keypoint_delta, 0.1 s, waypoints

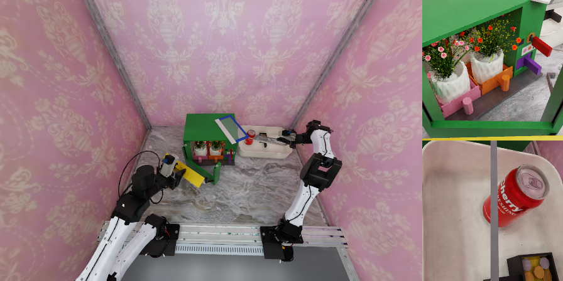R 416 695 568, -69 58 43, 21 -41 89, 4. L -143 599 320, 54 38 75, 81 -1 -58, 50. Camera 889, 0 78 63, 100 0 0

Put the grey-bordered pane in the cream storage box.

R500534509501503495499509488 L500499500490501506509500493
